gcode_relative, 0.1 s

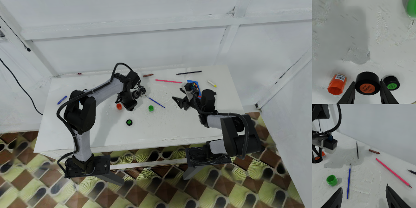R 317 -181 135, 70 67 -23, 69 -72 -3, 63. L 304 92 56, -3 -1 -100, -83 -56 3, 34. Camera -180 -37 959, 48 -2 -88, -8 -100 -2

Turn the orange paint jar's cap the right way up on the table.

T1 G91 G1 X0.4 Y-0.1 Z0.6 A0.1 B0.0 C0.2 S63.8
T2 G91 G1 X-0.2 Y-0.3 Z-6.1 A0.0 B0.0 C0.0 S0.0
